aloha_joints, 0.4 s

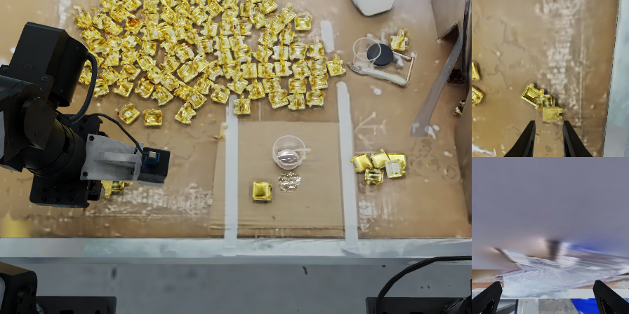R joints -97 93 82 -87 -55 -103, 105 -529 240, 83 -2 -56, -1 -100 4, 94. L joints -16 68 29 -41 8 80, 180 175 37, 14 -18 -97, -98 10 -16, 30. Camera -114 0 721, 43 1 -90, 1 -100 -1
[-0.271, 1.178, 0.512, -0.717, 0.140, 1.395, 0.32, -1.701, 1.628, 1.427, -1.515, -0.967, -1.795, 1.00]

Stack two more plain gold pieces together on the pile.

[-0.255, 1.238, 0.479, -0.638, 0.156, 1.419, 0.36, -1.701, 1.628, 1.427, -1.515, -0.967, -1.795, 1.00]
